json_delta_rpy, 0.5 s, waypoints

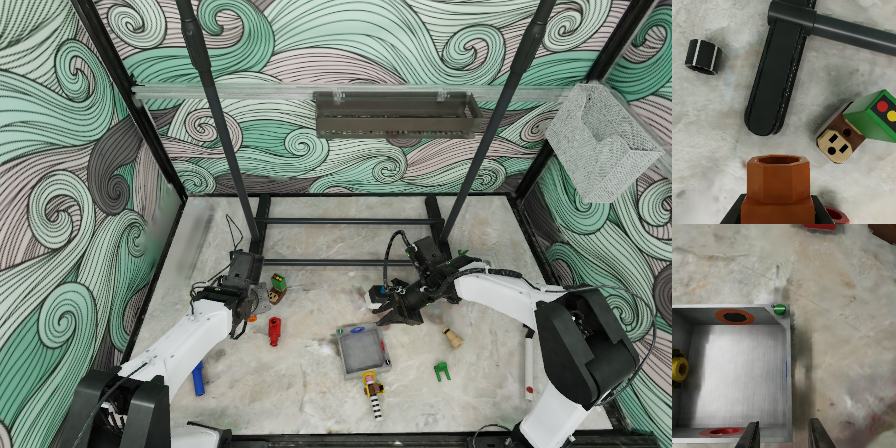R 276 -41 87, -12 69 -71, 98 17 0, 25. L 320 274 92, 48 12 -87, 25 -97 1, 31. Camera -52 74 844, 63 -1 -78, -1 -100 1

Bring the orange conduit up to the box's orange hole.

{"right": {"position": {"x": -0.3, "y": 0.0, "z": 0.0}}, "left": {"position": {"x": 18.7, "y": -83.2, "z": 11.4}, "rotation": {"roll": 0.4, "pitch": -1.4, "yaw": -14.7}, "grip": 0.00}}
